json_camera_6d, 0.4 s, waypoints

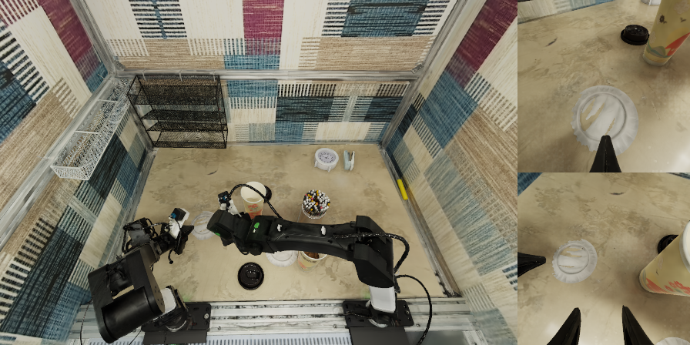R -94 162 792, -33 -6 94, 89 -35 29, 41. L -244 201 870, 53 -22 82, 79 46 -40, 0. Camera 872, 0 -62 -78
{"right": {"position": [-0.094, 0.162, 0.792], "rotation": [-0.316, -0.933, -0.171, 0.889, -0.354, 0.292], "gripper": 0.041}, "left": {"position": [-0.244, 0.201, 0.870], "rotation": [0.290, -0.862, -0.416, 0.795, 0.459, -0.397], "gripper": 0.000}}

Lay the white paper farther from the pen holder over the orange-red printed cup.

{"right": {"position": [-0.152, 0.167, 0.901], "rotation": [-0.419, -0.904, -0.087, 0.845, -0.424, 0.327], "gripper": 0.039}, "left": {"position": [-0.244, 0.201, 0.871], "rotation": [0.290, -0.862, -0.416, 0.795, 0.459, -0.397], "gripper": 0.000}}
